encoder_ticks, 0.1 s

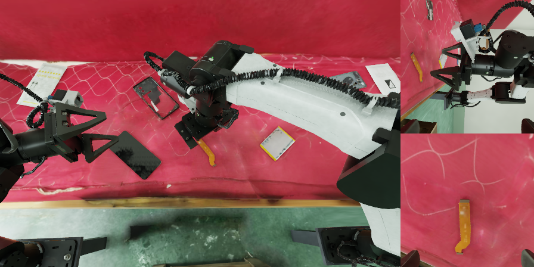R joints 54 136 126 -78 0 20, 280 -19 76, 3 4 -100, 56 -83 -2, 93. L joints -15 67 21 32 57 -79, 244 189 181, 30 -95 -13, 5 -12 99, 93. Camera 63 6 554, 41 -2 -91, -3 -100 1
2657,3594,3486,1165,2048,2273,93,1880,2812,2284,2416,2698,1150,93

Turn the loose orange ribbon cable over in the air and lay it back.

2662,3616,3497,1157,2043,2289,94,1880,2812,2284,2416,2698,1150,94
